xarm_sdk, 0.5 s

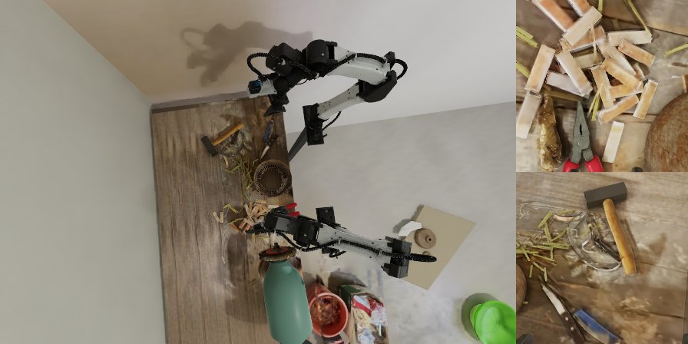R 266 -255 284, 61 15 -78, 24 -97 0, 87. L 262 168 114, 37 -13 -92, 16 -97 20, 30. Camera 313 93 960, -1 -14 -99, -100 9 0
right.set_servo_cartesian([266.4, -255.0, 284.2, -179.9, -39.1, 13.6])
right.set_gripper_position(791)
left.set_servo_cartesian([261.7, 168.4, 114.2, 167.8, -19.8, 13.7])
left.set_gripper_position(271)

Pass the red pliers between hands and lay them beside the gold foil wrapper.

right.set_servo_cartesian([266.5, -255.0, 284.3, -179.9, -39.0, 13.6])
right.set_gripper_position(794)
left.set_servo_cartesian([262.6, 170.5, 119.6, 167.0, -20.8, 14.4])
left.set_gripper_position(284)
